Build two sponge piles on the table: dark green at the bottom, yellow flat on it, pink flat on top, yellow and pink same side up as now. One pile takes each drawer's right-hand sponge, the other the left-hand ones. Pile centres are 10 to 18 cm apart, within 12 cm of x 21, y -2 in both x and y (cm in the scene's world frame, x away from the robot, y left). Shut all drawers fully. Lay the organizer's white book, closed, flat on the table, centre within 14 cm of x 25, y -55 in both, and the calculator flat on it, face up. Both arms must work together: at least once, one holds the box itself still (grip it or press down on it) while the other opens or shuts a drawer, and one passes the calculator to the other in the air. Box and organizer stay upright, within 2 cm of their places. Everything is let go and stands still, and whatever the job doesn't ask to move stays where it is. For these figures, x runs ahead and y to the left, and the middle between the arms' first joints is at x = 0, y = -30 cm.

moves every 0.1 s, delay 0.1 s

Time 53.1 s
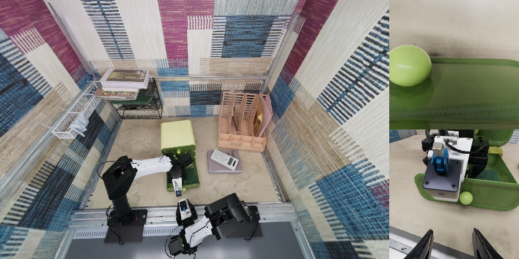C551 R485712298469533589594498533046 L472721327498600501402499480062

L499500500499500500493
L499500500500500500493
L499500500500500500493
L499500500500500501495
L499500500500500501495
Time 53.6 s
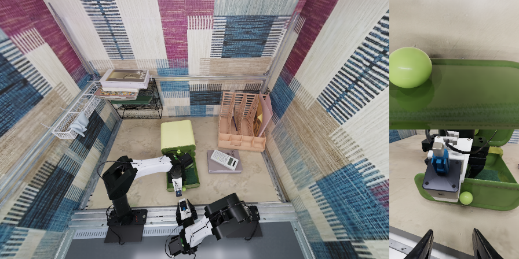C551 R485712298469533589594498533046 L473721327499600500402499480057

L493488495498500503506
L487477490496500506500
L489460490495499506500
L493445491496499504500
L489439498497492500500
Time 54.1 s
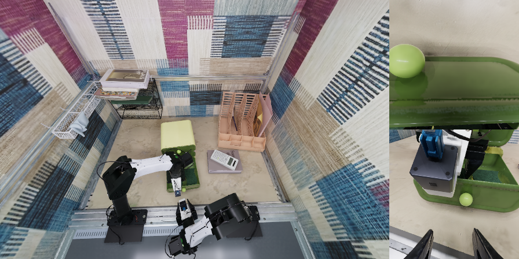C551 R485712298469533589594498533046 L471716326494600497402494480057

L480440500497485497500
L466454503497481497500
L457467507499479497500
L464478505500483498500
L463489502500485498500
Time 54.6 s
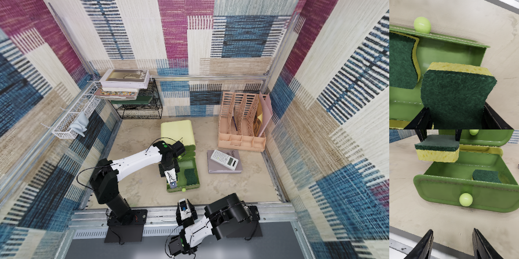C551 R485712298469533589594498533046 L462700329499600495407497463057

L462495502501485498500
L462497502501485498500
L464497511503484498500
L468498518504484498500
L470501520504485498500
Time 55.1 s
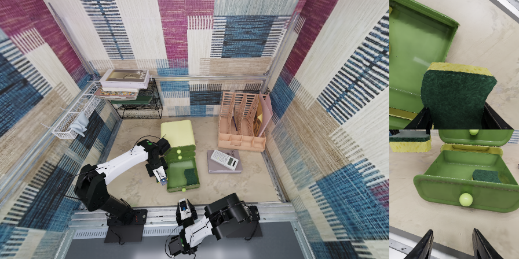C551 R485712298469533589594498533046 L446700330500600493417496445057

L472504525504485499500
L474506529504485500500
L479505528504488501500
L478510529503487502500
L475510532505486502500
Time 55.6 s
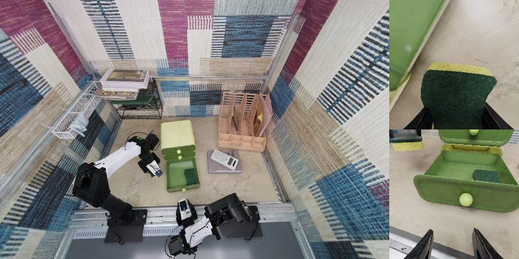C551 R485712298469533589594498533046 L435703338501600492431495428057

L479506529506488502500
L476505529507488502500
L474507528507487502500
L470509528507484502500
L467510527507483503500
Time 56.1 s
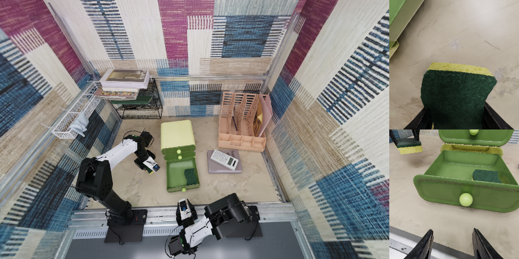C551 R485712298469533589594498533046 L425708345501600494444496418057

L471510524507484503500
L473511522506484503500
L481515516505488503500
L487518512505492503500
L493514508504495502500
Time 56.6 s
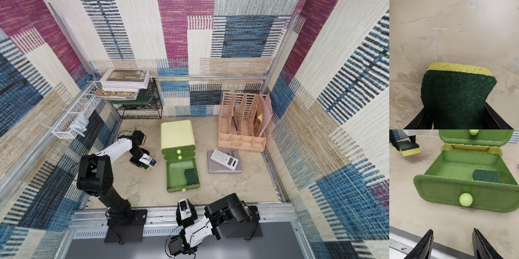C551 R485712298469533589594498533046 L416714352501600498459499409057

L495511508504496502500
L495509508504497502500
L495510506503497502500
L495508505502498502500
L495507504501498502500
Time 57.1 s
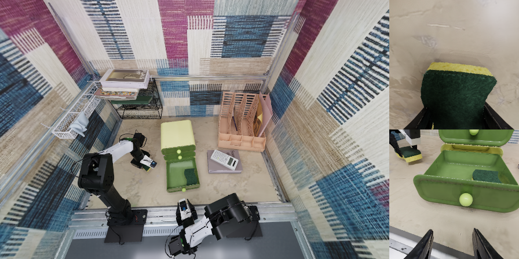C551 R485712298469533589594498533046 L416719352501600499461500408057

L495506502501498502500
L495507499500498502500
L495507498500498502500
L496505501500498502500
L496502503501498502500
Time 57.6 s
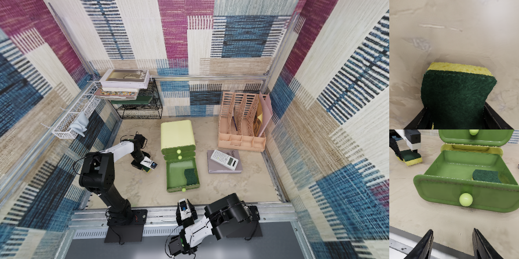C551 R485712298469533589594498533046 L416722351501600498461498408057

L496500504502498502500
L496499504502498502500
L496499504502498502500
L496499503502498502500
L496499503502498502500
L496499502
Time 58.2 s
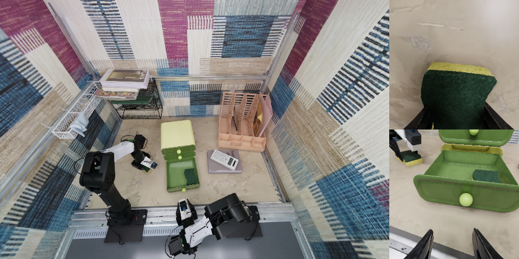C551 R485712298469533589594498533046 L415722351500600498461498408057

L497499501
L499499501
L500498500
hold
hold
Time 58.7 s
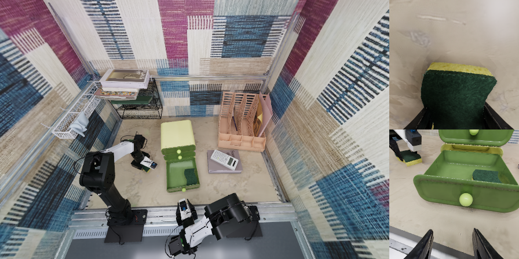C551 R485712298469533589594498533046 L414722352499600499463498407057

hold
hold
hold
hold
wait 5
L500501500499500500526
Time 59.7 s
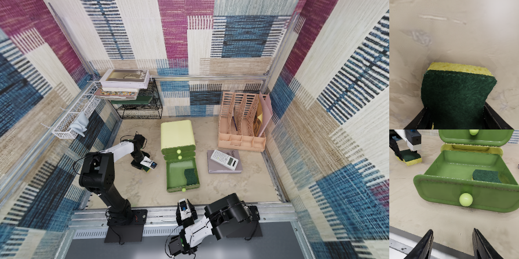C551 R485712298469533589594498533046 L414722352499600499463499407057

L500501500499500500526
L500500500499500500515
L500500500
hold
hold
L500488493496501500500
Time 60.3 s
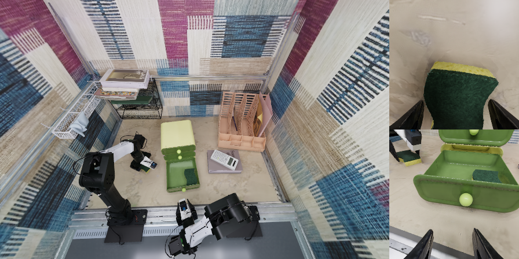C551 R485712298469533589594498533046 L414722351499600499463498407082

L500476487494501500500
L501465490495503500500
L503458494499505499500
L513463489501511498500
L523472480501518497500
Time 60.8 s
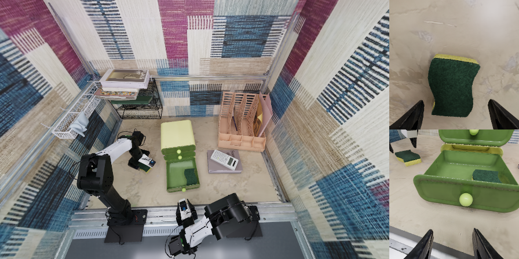C551 R485712298469533589594498533046 L414712350499600496462496408082

L532481471500521497500
L535487467499521496500
L529492468498517497500
L529494469498517497500
L531494470499517496500
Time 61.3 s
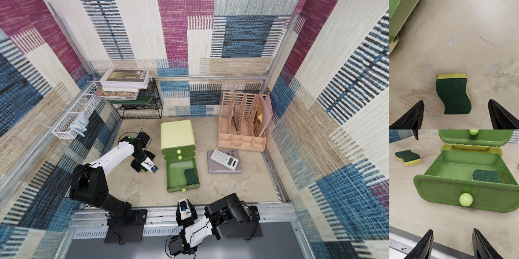C551 R485712298469533589594498533046 L426704342500600499441499419082

L528495472499515496500
L531495475500515496500
L535495478500516496500
L534497481500515497500
L536497487499514497500
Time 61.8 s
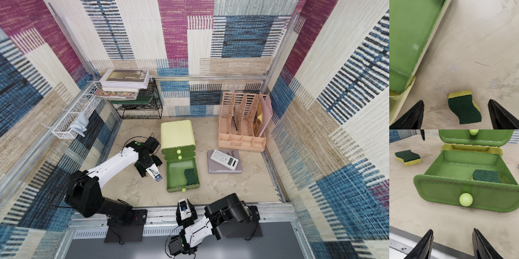C551 R485712298469533589594498533046 L439702333503600500424502435082

L539497494499513497500
L539496499500511497500
L542498501500511496500
L543499501500512496500
L537499503500510496500
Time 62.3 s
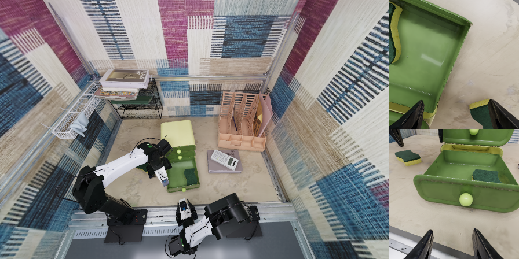C551 R485712298469533589594498533046 L453700331504600500413504451082

L539500503500510496500
L542501503501511496500
L547501503501512496500
L548502503501513496500
L544502504502511496500
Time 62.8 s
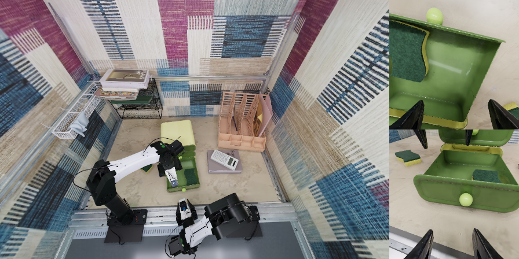C551 R485712298469533589594498533046 L468700331506600499407505464082

L540502504502510495500
L529502503501507496500
L526502503502506496500
L526503502501506496500
L525503501501506496500
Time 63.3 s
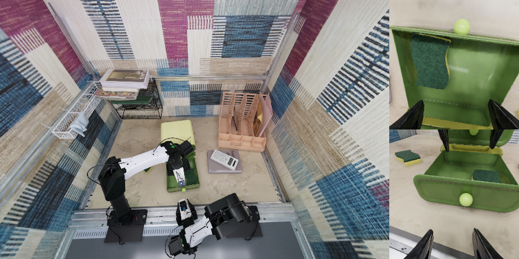C551 R485712298469533589594498533046 L479701332508600500404508472082

L524504502502506497500
L521504502501505497500
L520503502502505497500
L518503502502504497500
L517503502501504497500
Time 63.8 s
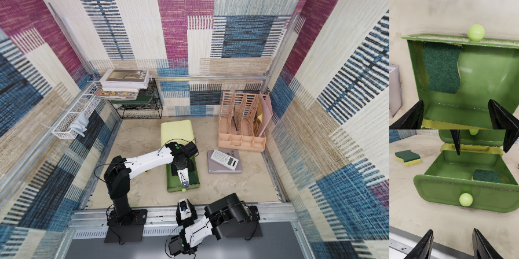C551 R485712298469533589594498533046 L484701332509600501403509477082

L517504502501504497500
L518504502501504497500
L515504501501504497500
L513503502501503497500
L510503503501502498500
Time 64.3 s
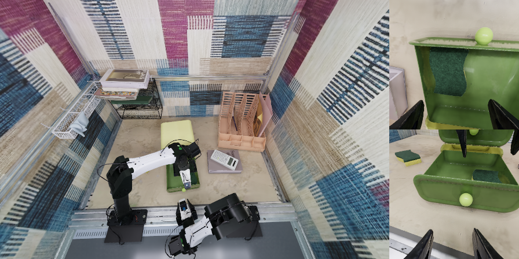C551 R485712298469533589594498533046 L487702331510600501403510479082

L510502503501502498500
L509503503501502498500
L509503502501502498500
L507503502
L505501501
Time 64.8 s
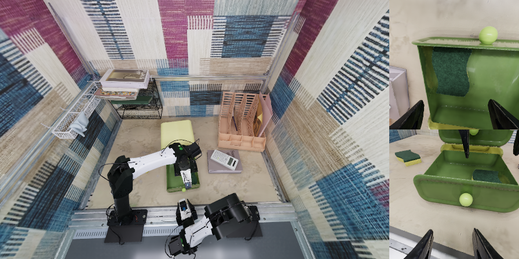C551 R485712298469533589594498533046 L489702332511599502403511480082

L504500501
L502499500
hold
hold
hold
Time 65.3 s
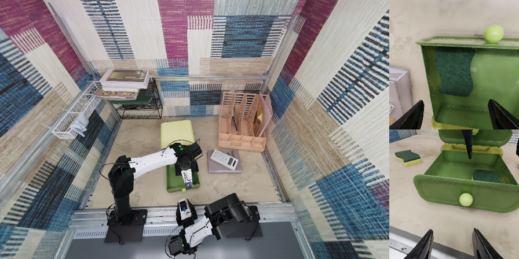C551 R485712298469533589594498533046 L490702332512599502402512481082

L503505501500500498500
L506509503501500497500
L505520502501500497500
L501530499
L496535497
L496533497499500502500
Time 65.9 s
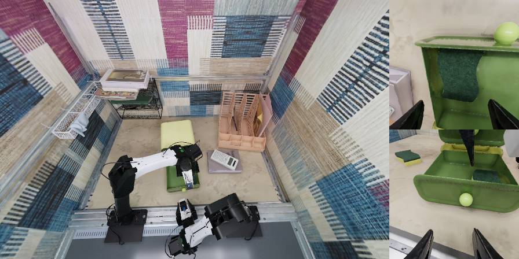C551 R485712298469533589594498533046 L491707333515599504403515482082

L499525498
L503519499
L503515499
L503515499
L496517498499499503500
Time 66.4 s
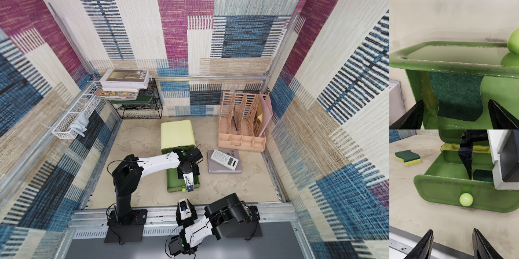C551 R485712298469533589594498533046 L492715332514599503403514482082

L493519497499499504500
L492516497499499504500
L488513496499499507500
L486510496499499509500
L483508495499499511500
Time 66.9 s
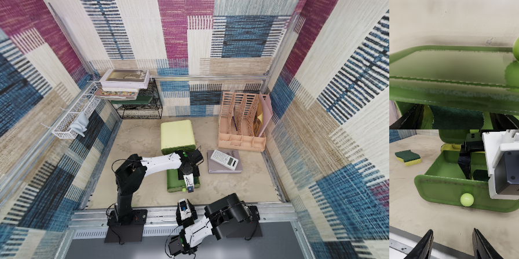C551 R485712298469533589594498533046 L492719332511599502402511482082

L481506496498499513500
L484503498499499511500
L489502500500499509500
L493503499500499508500
L494503499500499507500
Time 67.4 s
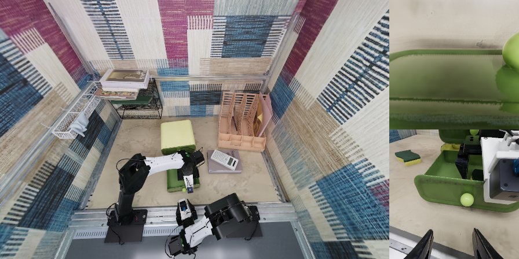C551 R485712298469533589594498533046 L490720331504600500401504483082

L493503499500498506500
L491502499500498505500
L492501499500498504500
L492501500500498504500
L492501500500498504500
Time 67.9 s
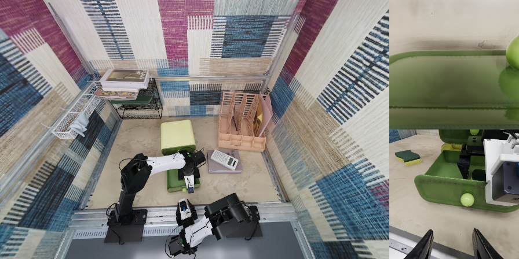C551 R485712298469533589594498533046 L490721331501600500401501484082

L493501500500498503500
L494501500
L496501500
L497501500
L498501500
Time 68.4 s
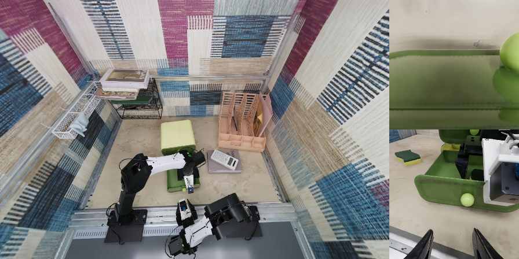C551 R485712298469533589594498533046 L489721331499600500402499482082

L498501499
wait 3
L499501499500500500495
L500500500500500500495
L500499500500500500493
L501499501500500500493
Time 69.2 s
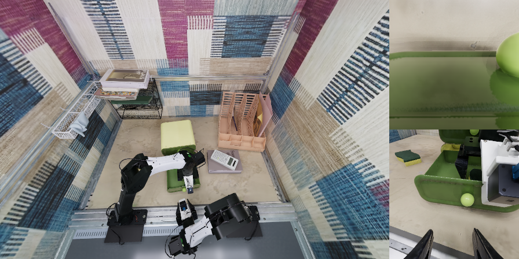C551 R485712298469533589594498533046 L488721331498600500402498482077

L501499501500500500493
L501499500500500500493
L501499500500500500493
L501499500500500500493
L501499501500500500493
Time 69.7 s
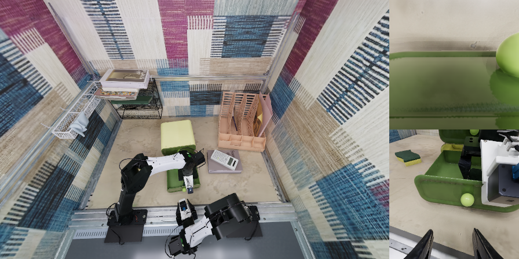C551 R485712298469533589594498533046 L488721331498600500402498482065

L501499501500500500493
L501499501500500500493
L502499501500500499493
L501500501500500499495
L501500501500500500495
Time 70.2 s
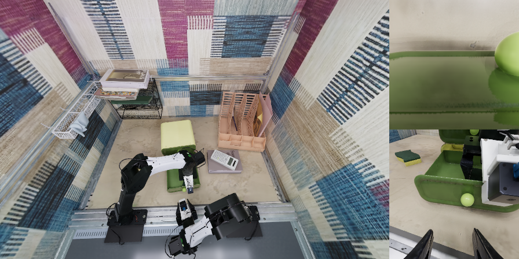C551 R485712298469533589594498533046 L488721331498600500402498482059

L495489495498501502506
L488477490497501505500
L486465489496500505500
L486454489496498504500
L489453491498498502500
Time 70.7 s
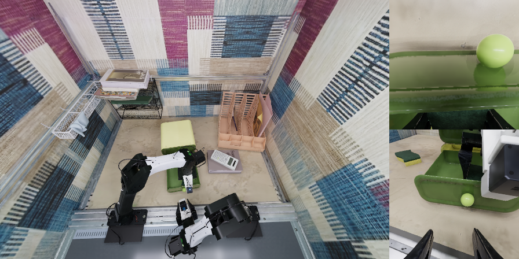C551 R485712298469533589594498533046 L486717330493600497402493482059

L488450497498492499500
L485451501498487497500
L487463501498488497500
L475470497497485498500
L465476492497483499500
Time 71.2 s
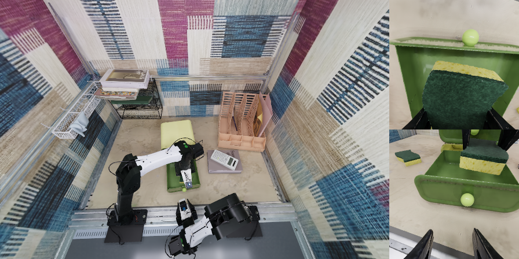C551 R485712298469533589594498533046 L484702331495600496404494472059

L468481490497486499500
L464486489498484499500
L462493488498483499500
L461497488498483499500
R496497507504498503500 L462498492500483497500
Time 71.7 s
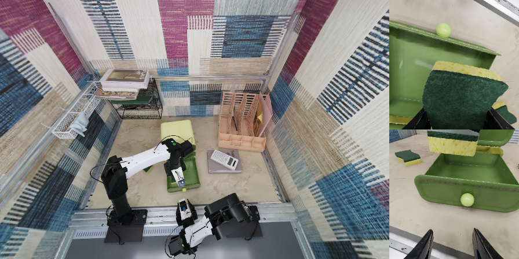C551 R485712298469533589594498533046 L469697328493599492412491454059

R493494514508497507500 L464499494502483495500
R492492516510497508500 L469501495503485495500
R490489520509498509500 L469503496504485495500
R487487521507499509500 L469505496504485495500
R489488519506499508500 L473505497503487496500
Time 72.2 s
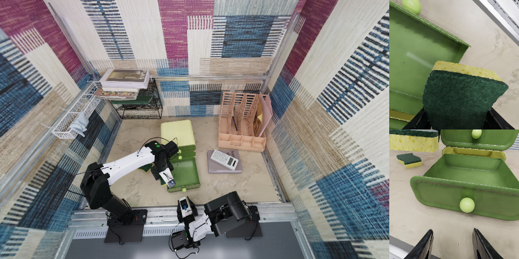C551 R485714302466527590593497536046 L453698325495600492423491437059

R485488519504499507500 L472506496504487496500
R481489520502498506500 L470508495505486496500
R483487515501499507500 L477507495504489497500
R483485519500498507500 L478508496505489497500
R482484521499496508500 L478511497505488497500
